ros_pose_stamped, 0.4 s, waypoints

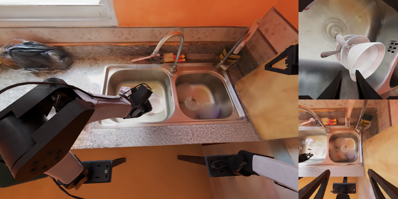R 273 -353 515, 50 0 -87, 0 -100 0, 92. L 293 53 158, 30 -30 -90, 30 -87 39, 33. Camera 62 56 748, 44 -4 -90, -4 -100 2
right_pose: {position: {x: 0.2726, y: -0.3534, z: 0.5151}, orientation: {x: -0.966, y: 0.003, z: -0.259, w: 0.001}}
right_gripper: {position: 0.0920}
left_pose: {position: {x: 0.2929, y: 0.0526, z: 0.1579}, orientation: {x: 0.959, y: 0.178, z: 0.124, w: 0.181}}
left_gripper: {position: 0.0334}

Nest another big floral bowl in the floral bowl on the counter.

right_pose: {position: {x: 0.2726, y: -0.3534, z: 0.5152}, orientation: {x: -0.966, y: 0.003, z: -0.259, w: 0.001}}
left_pose: {position: {x: 0.2990, y: 0.0509, z: 0.1623}, orientation: {x: 0.956, y: 0.181, z: 0.134, w: 0.188}}
left_gripper: {position: 0.0300}
